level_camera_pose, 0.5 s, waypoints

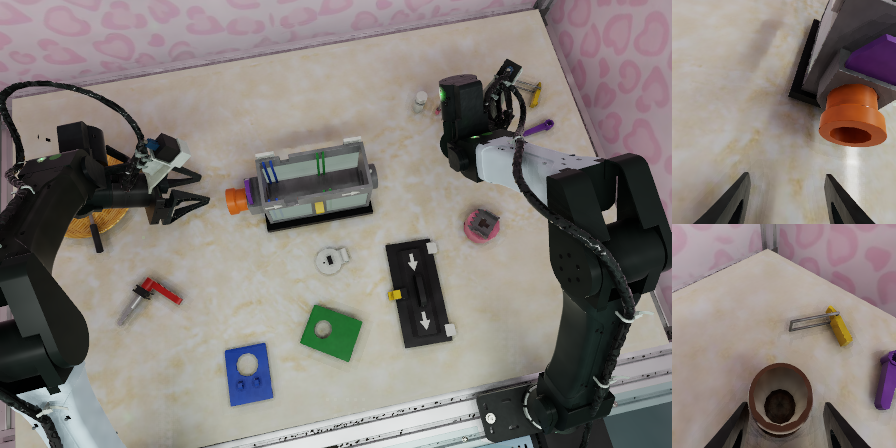R 294 729 442, 51 52 68, 81 -3 -58, 53. L -242 721 271, 79 56 23, 42 -23 -88, 52. Camera 767, 0 96 28, 100 0 0
R574682361551552568581497442053 L439680318579556523542477412052

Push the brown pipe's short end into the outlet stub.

R574682363549551570582499443053 L439680318579556523542477412051
